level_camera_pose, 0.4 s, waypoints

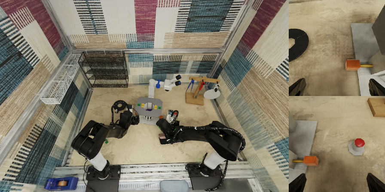R 172 814 430, 15 56 81, 99 -3 -17, 91. L -108 824 483, 14 56 81, 98 1 -18, 93. Camera 884, -1 77 63, 100 1 0
R543704358515556581599497483091 L473706371514556581598501482093

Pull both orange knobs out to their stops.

R539705359515556582598501481092 L473706371515556581598501482093
